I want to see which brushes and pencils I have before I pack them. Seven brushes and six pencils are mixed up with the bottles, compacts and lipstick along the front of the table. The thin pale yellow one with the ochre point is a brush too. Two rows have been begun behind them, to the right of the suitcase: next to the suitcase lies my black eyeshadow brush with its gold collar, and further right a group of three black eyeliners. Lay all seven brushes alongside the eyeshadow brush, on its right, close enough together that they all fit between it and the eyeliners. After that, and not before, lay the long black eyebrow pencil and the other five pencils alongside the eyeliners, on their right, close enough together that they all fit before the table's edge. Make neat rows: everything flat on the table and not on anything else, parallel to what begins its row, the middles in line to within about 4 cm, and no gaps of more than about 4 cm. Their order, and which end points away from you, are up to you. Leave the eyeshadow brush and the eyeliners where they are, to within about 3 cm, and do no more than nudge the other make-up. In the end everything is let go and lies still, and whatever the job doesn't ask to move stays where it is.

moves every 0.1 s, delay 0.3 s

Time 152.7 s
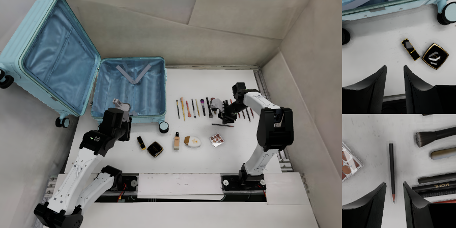C559 R571730374455589504513502599029 L448695342510575566599501483028

hold
R501505505503500499500
R502510510505501498500
R501514509505500497500
R501514508504500496500
R501514507503500496500
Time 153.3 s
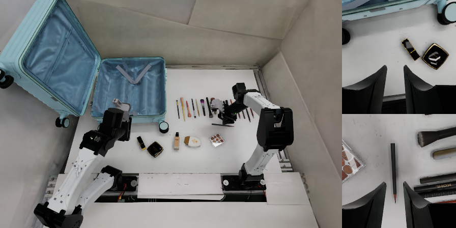C559 R571731373455589503513503599029 L448695342510575566599501483028

R502514506502500496500
R504514506502501497500
R504515507502501497500
R505514505501501497500
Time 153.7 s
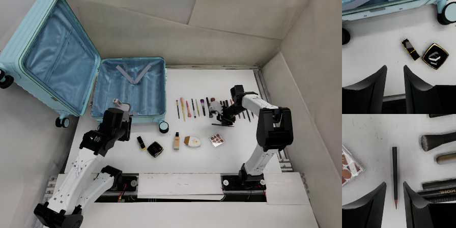C559 R569734372455589504511501599029 L448695342510575566599501483028

R505513503500501497500
R505513501499501497500
R505510502499501497500
R505508503
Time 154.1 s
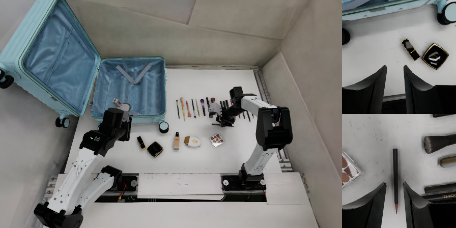C559 R569736372455589504511501599029 L448695342510575566599501483028

R505506505
R505505505501501497500
R505505505501501497500
R505505505501501497500
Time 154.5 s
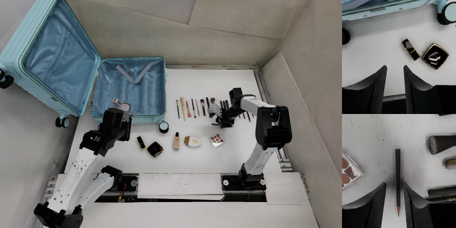C559 R569738371455590502511503599029 L448695342510575566599501483028

R505505504
R504503504
R502501503
R501500502
hold
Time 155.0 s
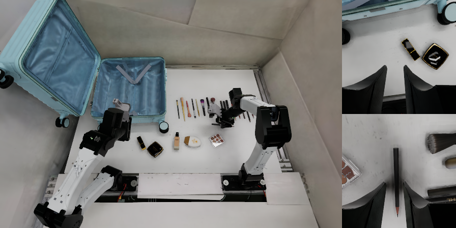C559 R570739372457590503512503599029 L448695342510575566599501483028

hold
hold
hold
R500500500500500501471
